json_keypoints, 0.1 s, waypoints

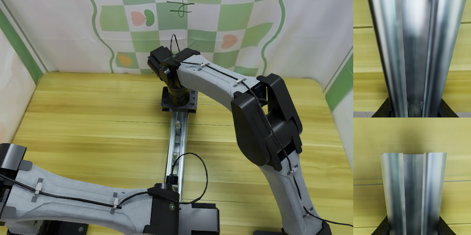R 368 -2 29, 16 -1 -99, -1 -100 1, 53. L 13 -1 31, 0 1 -100, 0 -100 -1, 53. Camera -52 -44 695, 50 7 -86, 9 -100 -3
{"right": {"points": [348.4, -1.5, 147.4, 368.4, 33.9, 28.8, 367.7, -38.8, 29.2]}, "left": {"points": [12.9, -1.5, 151.1, 13.0, -37.1, 30.9, 13.2, 35.5, 31.4]}}

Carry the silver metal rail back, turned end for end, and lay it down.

{"right": {"points": [347.9, -3.0, 194.6, 375.7, 16.4, 78.3, 375.4, -15.9, 77.4]}, "left": {"points": [11.9, -8.9, 198.4, 9.4, -34.8, 80.1, 9.5, -3.1, 77.5]}}
